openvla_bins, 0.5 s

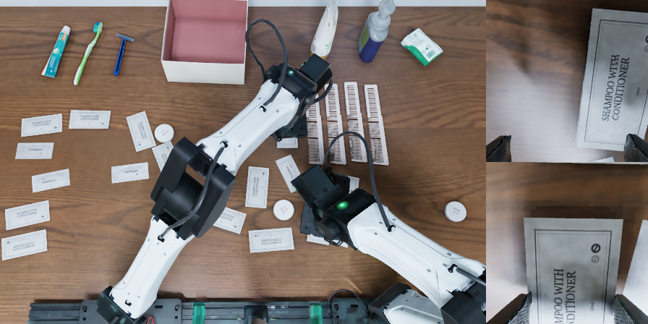R 168 127 873, 3 17 99, 98 18 -6, 46. L 73 -69 910, -6 19 98, 99 -8 8, 62. Camera 891, 1 -32 -95

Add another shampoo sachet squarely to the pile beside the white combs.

126 111 114 122 131 120 110 95 143 126 127 118 104 171
